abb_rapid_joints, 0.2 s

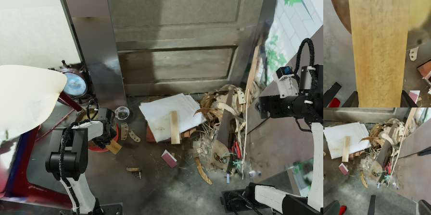R joints -12 78 99 -84 -6 -11, 276 -352 693, 47 0 -88, 1 -100 0, 94. L joints -7 119 58 -25 -11 -53, 338 300 309, 9 19 -98, 73 -68 -6, 49. Camera 14 31 1307, 43 -3 -90, -10 -99 -2
T_ROB_R: MoveAbsJ [-12.5,77.6,99.0,-84.3,-5.9,-11.4], vmax, fine, tool0;
T_ROB_R: g_MoveTo 94.0;
T_ROB_L: MoveAbsJ [-7.1,119.5,58.4,-25.1,-11.2,-53.4], vmax, fine, tool0;
T_ROB_L: g_MoveTo 49.0;

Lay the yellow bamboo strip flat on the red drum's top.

T_ROB_L: MoveAbsJ [-0.5,122.9,64.9,-27.6,-8.3,-47.0], vmax, fine, tool0;
T_ROB_L: g_MoveTo 7.5;
